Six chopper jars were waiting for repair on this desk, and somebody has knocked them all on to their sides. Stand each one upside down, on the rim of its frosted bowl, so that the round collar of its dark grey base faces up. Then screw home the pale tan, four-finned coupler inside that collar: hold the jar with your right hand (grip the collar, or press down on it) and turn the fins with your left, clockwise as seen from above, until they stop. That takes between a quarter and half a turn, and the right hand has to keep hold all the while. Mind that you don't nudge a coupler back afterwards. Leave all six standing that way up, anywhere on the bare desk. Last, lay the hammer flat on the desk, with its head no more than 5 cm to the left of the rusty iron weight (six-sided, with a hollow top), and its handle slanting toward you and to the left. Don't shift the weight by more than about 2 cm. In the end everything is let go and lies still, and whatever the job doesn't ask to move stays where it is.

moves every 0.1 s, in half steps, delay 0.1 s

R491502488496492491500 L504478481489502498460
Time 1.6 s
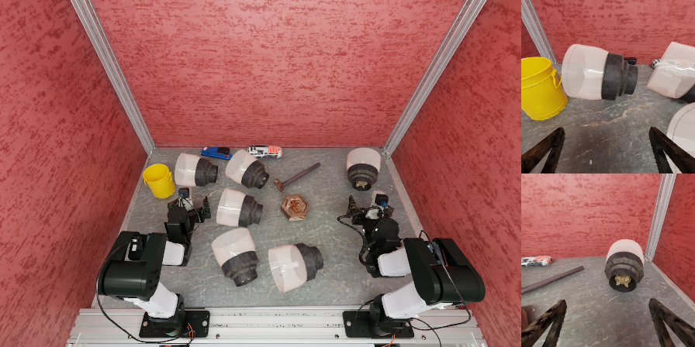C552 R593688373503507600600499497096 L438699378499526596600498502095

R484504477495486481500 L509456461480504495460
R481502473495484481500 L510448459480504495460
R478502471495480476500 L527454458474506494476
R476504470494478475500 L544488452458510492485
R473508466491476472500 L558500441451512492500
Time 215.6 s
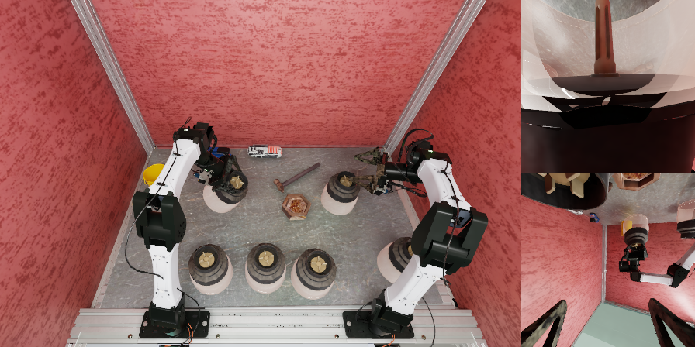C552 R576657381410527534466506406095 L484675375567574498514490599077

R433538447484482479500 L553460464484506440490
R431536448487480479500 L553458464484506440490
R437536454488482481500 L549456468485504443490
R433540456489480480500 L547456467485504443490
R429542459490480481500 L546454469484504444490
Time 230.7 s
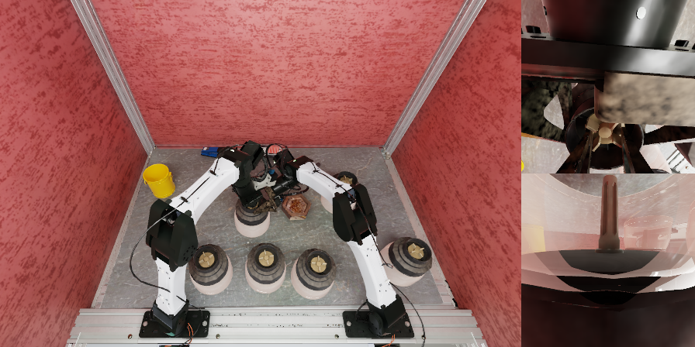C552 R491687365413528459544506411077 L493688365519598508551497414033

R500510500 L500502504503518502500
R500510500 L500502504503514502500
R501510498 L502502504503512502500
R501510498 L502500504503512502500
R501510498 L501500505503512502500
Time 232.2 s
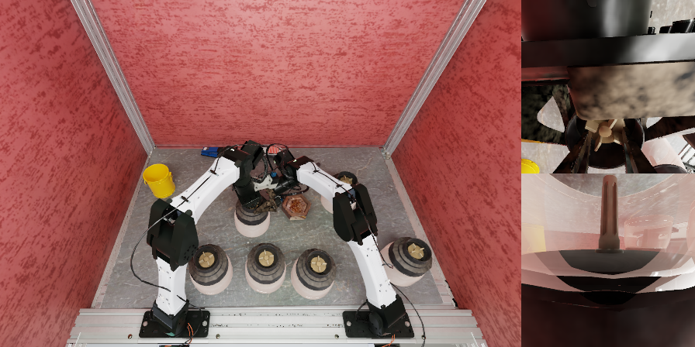C552 R491687365413527459544506410077 L493688366518598508540500408038

R499512497 L499442497513490489500
R499512497 L499420497518486485500
R499512497 L499396497524486482500
R501512498 L485390489526490487500
R499512497 L472390484523490493500
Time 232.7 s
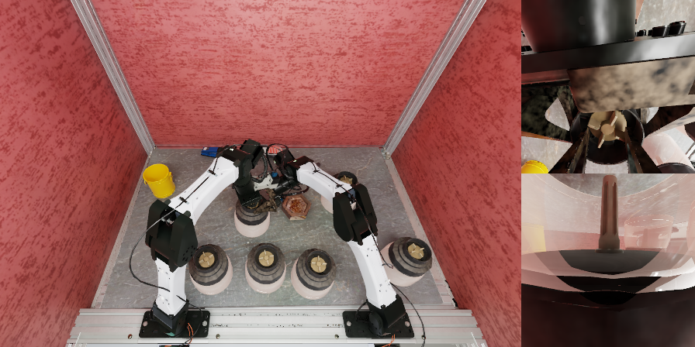C552 R491687365413527459544506410077 L493685366520597511535503406041

R499502497 L446418478517494503500
R499492497 L421446473512498512500
R499486497 L409462470508498514500
R499466497 L398468468505502515500
R499448497 L400466474504504514500
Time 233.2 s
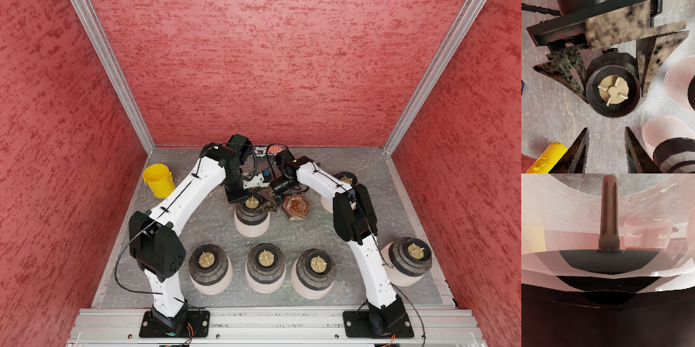C552 R491687365413527459544506411077 L483677364516597518527513404041

R500442500 L416466477503502511500
R501414503 L418464478503502511500
R501386505507500504490 L417464475501504510500
R502366508509500508490 L413462475501504510500
R504358505510500511490 L413460475499504509500
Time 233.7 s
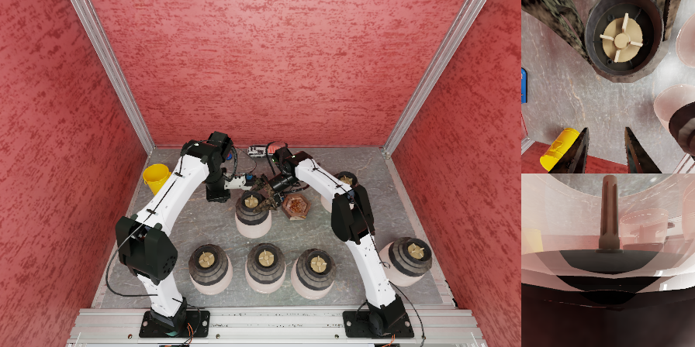C552 R491682364415531457545500411077 L468675365508598516514515402041

R522376494507502511490 L424458476500502507500
R537398489505506507490 L432456477500502504500
R563420483503510506490 L442452480501500503500
R583408484512514512490 L447454480501498503500
R599386488522520518490 L457462479499496502500
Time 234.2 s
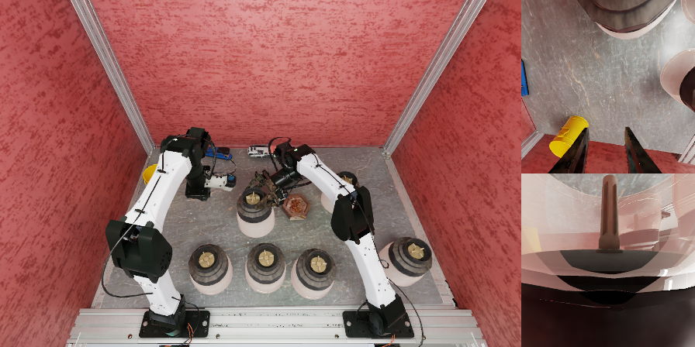C552 R494677362416532456544491411077 L454673365504599514503514401041

R572378503533516524490 L471472478497492501500
R568388503534516525490 L474476480497490501500
R548406505531510523490 L480478483498488499500
R564422493524514519490 L475476483498486499500
R575418495524516519490 L472476484498486499500
